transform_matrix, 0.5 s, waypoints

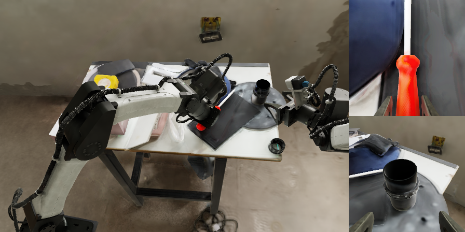R 487 -225 60, 68 67 -30, 69 -72 -2, 78. L 417 -12 23, 40 -23 -89, -51 -86 -1, 35. Camera -58 -43 710, 55 17 -82, 18 -98 -9
right matrix: 0.229 0.695 0.682 0.487 0.195 -0.719 0.667 -0.225 0.954 -0.019 -0.300 0.060; gripper: 0.078
left matrix: 0.763 -0.510 0.396 0.417 -0.456 -0.860 -0.229 -0.012 0.457 -0.006 -0.889 0.023; gripper: 0.035

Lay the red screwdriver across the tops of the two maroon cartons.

right matrix: 0.190 0.720 0.668 0.480 0.197 -0.694 0.692 -0.223 0.962 0.000 -0.274 0.080; gripper: 0.079
left matrix: 0.763 -0.511 0.396 0.417 -0.456 -0.860 -0.229 -0.012 0.457 -0.006 -0.889 0.023; gripper: 0.017
